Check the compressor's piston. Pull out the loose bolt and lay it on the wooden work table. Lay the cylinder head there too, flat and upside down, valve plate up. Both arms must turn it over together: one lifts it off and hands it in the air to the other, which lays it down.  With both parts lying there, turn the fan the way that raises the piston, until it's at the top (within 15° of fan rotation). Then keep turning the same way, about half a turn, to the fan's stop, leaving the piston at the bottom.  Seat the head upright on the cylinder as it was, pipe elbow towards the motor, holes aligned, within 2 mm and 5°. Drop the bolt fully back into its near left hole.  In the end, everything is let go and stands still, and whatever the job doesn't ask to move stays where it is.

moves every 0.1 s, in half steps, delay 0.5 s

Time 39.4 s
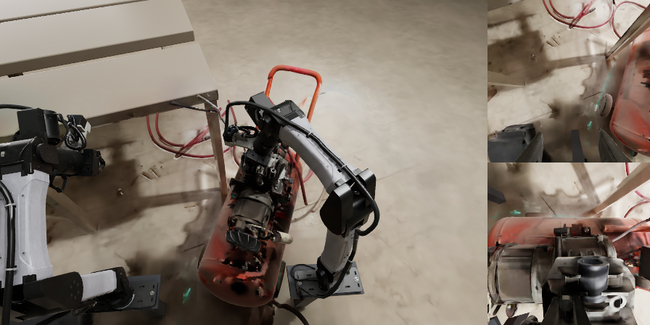C556 R505675372468594510530500595012 L401653356500582558600502497036

R486398477514504531500 L581498493533532493500
R469406469501506540500 L579498493533532493500
R456412463492508545500 L577500490533532493500
R443416459486506552500 L576502488533532493500
R434414455482504557500 L577502486533532494500
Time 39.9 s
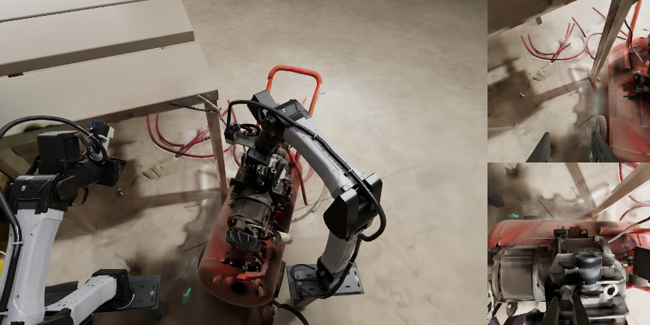C556 R505669371465592515530496595012 L418652358516564576597504476034

R437422458479504552500 L577502484533532494500
R441430457476504549500 L576502481532532496500
R443436457475504547500 L572504478534532497500
R444442455471502544500 L571504476536530497500
R449450453468500541500 L570506472535530499500
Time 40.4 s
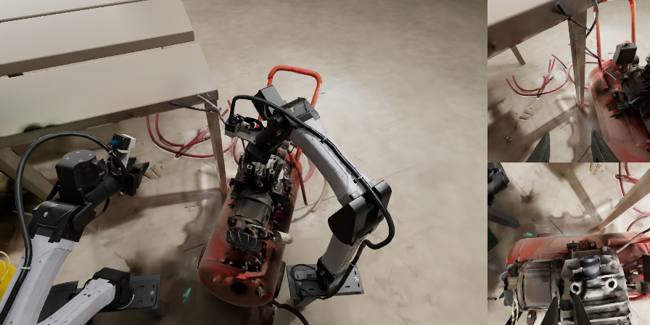C556 R499661367448585511537510592012 L434652358535541584590509458034

R454452456468500539500 L566506473531528500500
R467458462477500531500 L543506481522518502500
R473458461479498525500 L534504480520514503500
R477456464483496524500 L530502481520514501500
R478456467485496523500 L530500481520514501500
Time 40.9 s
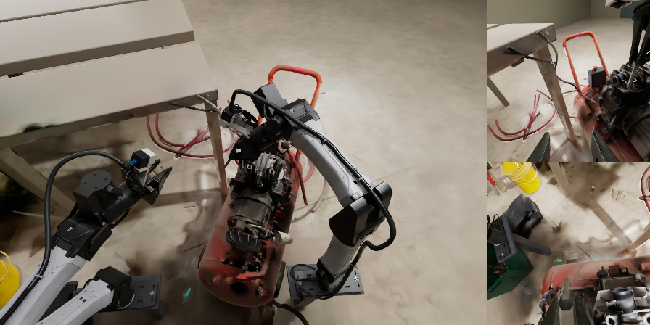C556 R489655364428570501536535586012 L451651354556516581579518442034

R481462470488496522500 L525502484518512501500
R487466472491496516500 L518500488514508502500
R491466473494496515500 L515502490510506503500
R490464475496496515500 L515502490510506503500
R490466475496496515500 L518502488512506501500
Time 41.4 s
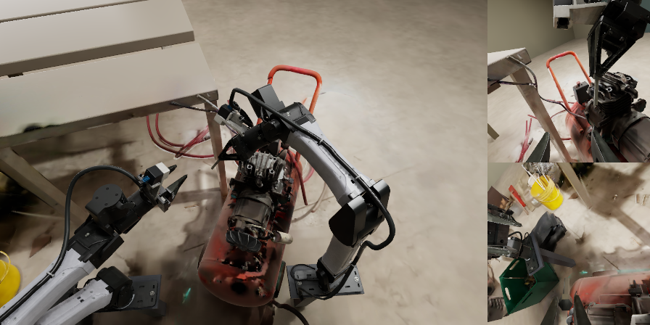C556 R483652362419558493531553579012 L460652350566504575572525436034

R491466473496496515500 L517504490512506501500
R491464473496496513500 L517506490512506503500
R495464474499496512500 L510504494508504502500
R499464475503494511500 L505502497506502502500
R500468477506494510500
